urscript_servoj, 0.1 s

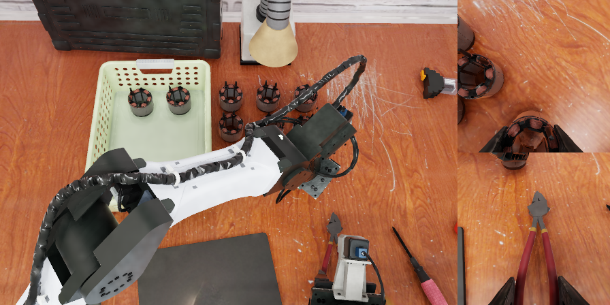R joints 75 72 23 -36 46 83, 148 -170 41, 72 -7 -69, -10 -100 -1, 42. L joints -55 135 105 -27 -8 -10, 352 -156 35, 41 -36 -84, -67 -74 -1, 47. Camera 1 10 732, 48 -2 -88, -1 -100 2
servoj([1.3104, 1.2498, 0.3995, -0.6361, 0.8106, 1.4569]) # right
rq_move(139) # right
servoj([-0.9590, 2.3552, 1.8367, -0.4743, -0.1375, -0.1756]) # left
rq_move(125) # left

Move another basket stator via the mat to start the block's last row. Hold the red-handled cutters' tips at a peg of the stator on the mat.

servoj([1.3048, 1.2380, 0.3929, -0.6345, 0.8114, 1.4437]) # right
rq_move(157) # right
servoj([-0.9597, 2.3531, 1.8399, -0.4685, -0.1380, -0.1792]) # left
rq_move(143) # left
